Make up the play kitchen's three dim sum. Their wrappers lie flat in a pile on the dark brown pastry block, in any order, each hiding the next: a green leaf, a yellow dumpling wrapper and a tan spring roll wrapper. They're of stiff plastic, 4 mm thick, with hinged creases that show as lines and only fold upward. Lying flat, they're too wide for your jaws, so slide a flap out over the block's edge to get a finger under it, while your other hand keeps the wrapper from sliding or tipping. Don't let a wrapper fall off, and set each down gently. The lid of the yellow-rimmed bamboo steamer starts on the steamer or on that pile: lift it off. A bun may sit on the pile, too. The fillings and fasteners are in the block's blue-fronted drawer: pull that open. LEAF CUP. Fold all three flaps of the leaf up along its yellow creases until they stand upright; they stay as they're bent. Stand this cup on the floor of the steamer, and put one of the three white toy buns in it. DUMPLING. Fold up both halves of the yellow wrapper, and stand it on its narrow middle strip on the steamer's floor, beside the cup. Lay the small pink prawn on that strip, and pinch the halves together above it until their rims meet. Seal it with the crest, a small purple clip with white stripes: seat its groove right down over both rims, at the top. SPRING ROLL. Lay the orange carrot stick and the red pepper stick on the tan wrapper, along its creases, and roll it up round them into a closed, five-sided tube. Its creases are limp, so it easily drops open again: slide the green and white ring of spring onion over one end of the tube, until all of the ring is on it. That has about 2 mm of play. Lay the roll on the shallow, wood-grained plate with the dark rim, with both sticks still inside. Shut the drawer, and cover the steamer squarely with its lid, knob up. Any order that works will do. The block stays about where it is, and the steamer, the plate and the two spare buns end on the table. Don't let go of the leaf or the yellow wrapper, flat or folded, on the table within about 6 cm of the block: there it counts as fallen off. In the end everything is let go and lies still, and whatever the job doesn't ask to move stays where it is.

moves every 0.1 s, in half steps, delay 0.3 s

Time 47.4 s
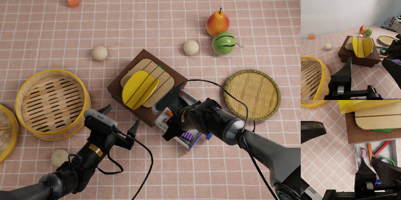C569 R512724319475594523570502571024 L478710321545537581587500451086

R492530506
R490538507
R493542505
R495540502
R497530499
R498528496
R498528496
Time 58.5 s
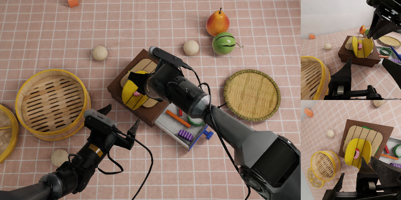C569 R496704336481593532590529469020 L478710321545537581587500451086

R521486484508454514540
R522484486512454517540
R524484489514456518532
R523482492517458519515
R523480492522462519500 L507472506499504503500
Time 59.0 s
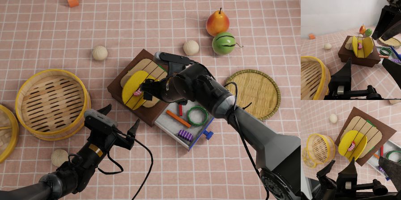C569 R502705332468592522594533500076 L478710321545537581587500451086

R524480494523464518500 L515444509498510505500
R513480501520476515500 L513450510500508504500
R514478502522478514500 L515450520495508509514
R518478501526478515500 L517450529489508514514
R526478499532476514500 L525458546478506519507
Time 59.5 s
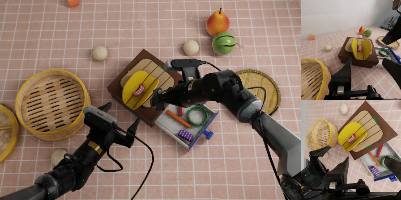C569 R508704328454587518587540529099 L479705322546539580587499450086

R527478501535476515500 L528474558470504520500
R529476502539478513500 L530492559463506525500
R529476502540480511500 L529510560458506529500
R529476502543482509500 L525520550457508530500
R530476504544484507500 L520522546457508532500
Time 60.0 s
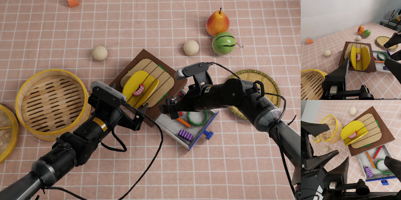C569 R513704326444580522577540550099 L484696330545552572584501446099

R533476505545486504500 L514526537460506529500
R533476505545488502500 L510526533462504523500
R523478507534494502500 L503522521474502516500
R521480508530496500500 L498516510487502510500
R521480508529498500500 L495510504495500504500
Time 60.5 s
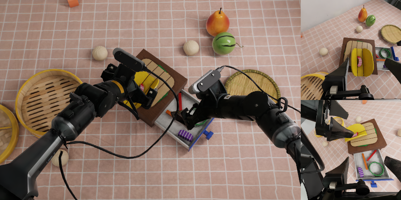C569 R519702324437570533566528570099 L489698340536578552582500442099

R523482507528498499500 L498506505
R519484509522500501500 L499504507
R517484510520502500500 L499504507
R519484509520502500500 L498504505
R521484508521502497500 L497502503
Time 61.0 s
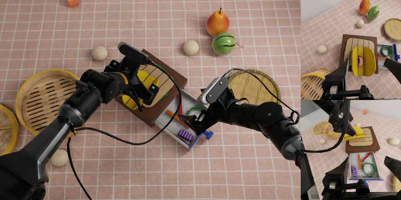C569 R523701324435564541562513577099 L490700342533583545581499442099

R521484508521502497500
R514486507515502500500
R508486508510502502500
R506488508505504502500
R505488507505504502500
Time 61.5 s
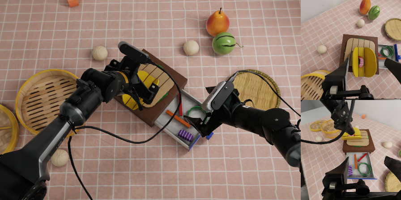C569 R527700324436561547561503579099 L490700342533583545582499442099

R503488507503504503500
R503488507503504503500
R503490507
R502492505
R502494504
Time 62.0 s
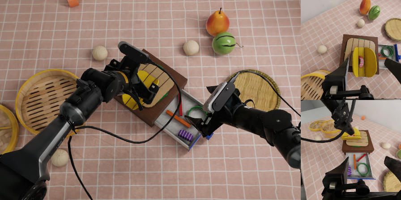C569 R527700324436560548561501579099 L489700342532583545582499442099

R501496502
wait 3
L502520499
L502534499
L503544501
L503538501
L504530500502502499496
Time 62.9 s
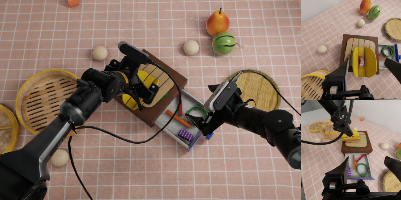C569 R528699325436559550562501578099 L489701342532584545582499442099

L504524500
L504524500
L504524498
L505518498
L505506496499498498495
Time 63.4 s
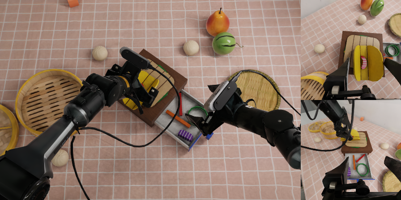C569 R528699325436559550562501578099 L489708343532584545581501441096

L505498496499498498495
L505494496499500498492
L505490496499500498492
L505490496499500498492
L505492498499500498492
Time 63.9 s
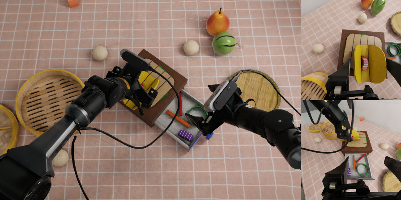C569 R528699325436559550562501578099 L489710343531584544581501442090

L505494498501500497492
L505494498501500497492
L505496496501500497492
L503496497501500497492
L503496497501500497492
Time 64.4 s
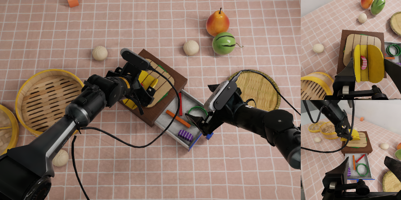C569 R528698325436559550562501578099 L489709342531584544581500442075

L503496497502500499492
L503498497500500500492
L503498497500500500492
L502500499500500500492
L500500500500500500492
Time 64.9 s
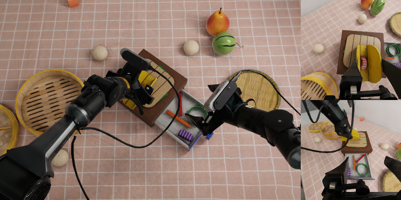C569 R528698325436559550562501578099 L489709342532584544581500442062

L500500500500500500492
L500500500500500500492
L498500501500500500492
L498500501500500500492
L500500500500500500492
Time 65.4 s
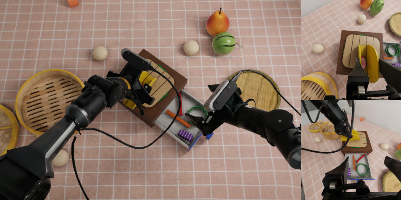C569 R528698325436559550562501578099 L490708342532584544581500441046

L500500500500500500492
L498500501500500500492
L500500500500500500492
L500500500500500500492
L500500500500500500492
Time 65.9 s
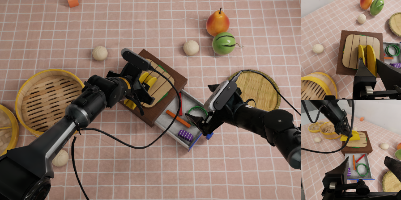C569 R528698325436559550562501578099 L490708342532584544581500441031

L500500500500500500492
L500500500500500500492
L500500500500500500492
L500500500500500500493
L500500500500500500495
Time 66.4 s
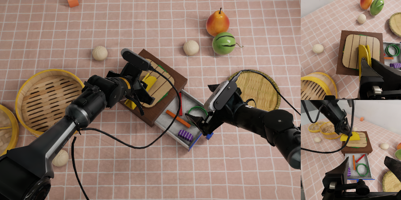C569 R528698325436559550562501578099 L490708342532584544581500441018

L500500500500500500506
hold
hold
hold
hold
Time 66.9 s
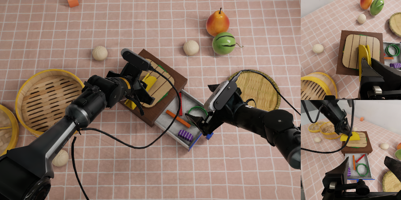C569 R528698325436559550562501578099 L490708342532584544581500441017

L494480501
L490458502
L461456502500492500500
L435460507502486499500
L442474506502488499500
L431490507500488500500
L423498504500486500500
L425496503500486500500
R485504511493494499500 L422494506502484499500
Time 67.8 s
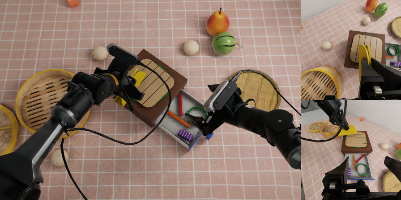C569 R528698325436559550562501578099 L481703343529583547584500447017

R470508522485488500500 L418492508504482498500
R463514525480486500500 L424494507504484498500
R458524529474482496495 L422496506504482498500
R454528536470482491495 L417496506504482498500
R456528535470482491492 L422496506504482498500
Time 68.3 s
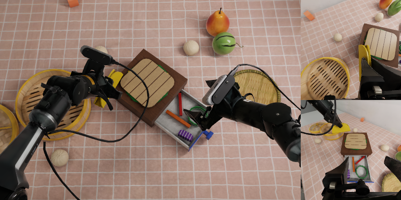C569 R526697328435560547561503580099 L465703343523584548590500456017

R457528537470484487492 L421498504504482498500
R458528538471486484492 L416498502504480498500
R462526537474488485492 L422500502504482498500
R464528538475492483492 L421500500504480500500
R463528540478494479492 L419502499503478501500
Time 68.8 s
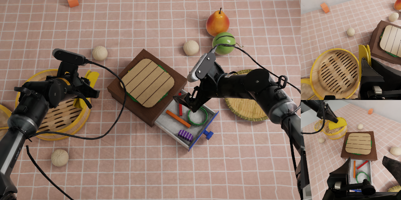C569 R517700338434569529552515584087 L448704342517584551595500469017

R467526539480498478492 L423502499503480501500
R468526541483502477492 L419502499503480501500
R469528542486504478492 L416504498504478500500
R472528541488506477492 L420504498504480498500
R475528537491510480492 L425504498504480498500
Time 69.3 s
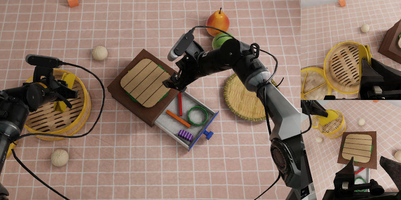C569 R510702347440578517550520584073 L433706341510584553598500481017

R477526532494510481492 L434502499503482501500
R479524527497510484492 L443504499503484501500
R484522523498508486492 L452504500503488501500
R488520516497506488492 L459504501503490501500
R491524510498504490492 L466504502502492499500
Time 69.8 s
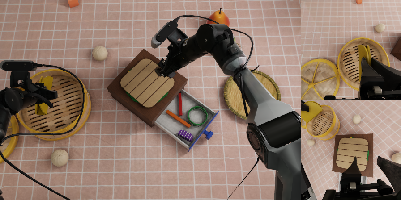C569 R504705357453587514557518580056 L416708340502584554600500497017

R493526505498502495492 L473504503500492500500
R495528502498502496492 L477504502500494500500
R495528502498502496492 L478506501
R493526505500502496492 L477506502500494500500
R496528506500502496492 L477508502500494500500
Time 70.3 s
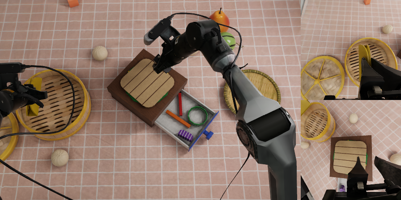C569 R502708360458590515561515578041 L409708339498584555600500503017

R493526505501500497492 L481508502
R495520504501500497494 L486508504
R495518502 L493506503
R496518500 L495506504
R496516500 L495506504
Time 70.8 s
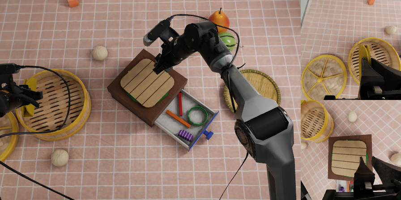C569 R502710361459590516562514577026 L406708339497584555600500506017

R496516502 L495506504
R496516500 L497504503
R497514499
R497510499
R500506500
hold
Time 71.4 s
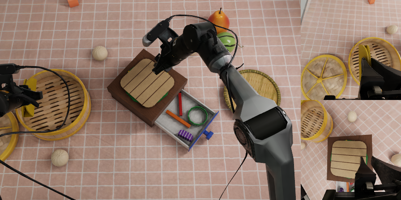C569 R502711361460590516562514577025 L406709339497584554600500506017

hold
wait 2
R500514500 L497524499
R497528499 L494550496498498501500
R497534499 L495566493
R497532499 L497570493
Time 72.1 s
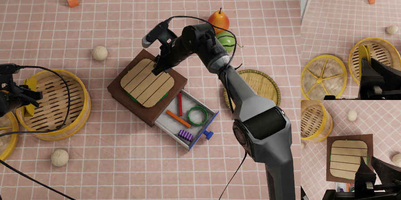C569 R501712361461591516562514577025 L405709339497584555600500506017

R496518500 L500556496
R495508498 L499544498
R486506482 L499526498
R476502467 L501512497
R466502452 L502506495500500500508
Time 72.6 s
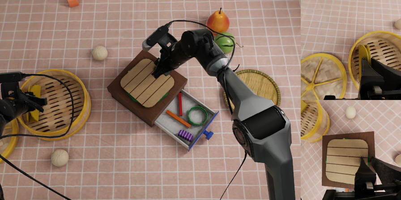C569 R501717361461590517563513576025 L405721339496584554600500507017

R460504445 L502504495
R463504446 L502504495497500499514
R467504449 L502502495
R477504464 L502504495497500499495
R489504476 L502502495498502501492
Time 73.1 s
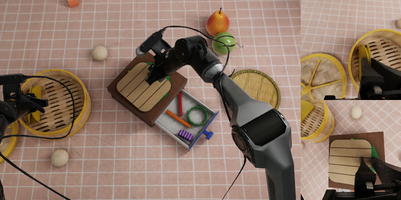C569 R496717355460590517563513577025 L405723339496584555600500507020

R498504486 L502502495
R500504489 L500502496
R500502491
R500502489
R507492495 L502502499499500498509
